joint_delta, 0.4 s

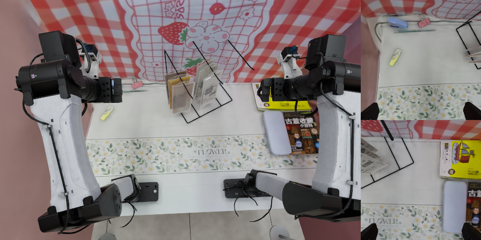R joints -12 75 91 -80 -7 -11, 274 -266 292, 44 3 -90, 2 -100 -2, 95. L joints 12 77 98 -85 7 11, 275 267 314, 45 -2 -89, -2 -100 1, 95. Camera -30 55 799, 39 -3 -92, -4 -100 1

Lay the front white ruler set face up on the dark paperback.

R559354240762449514500
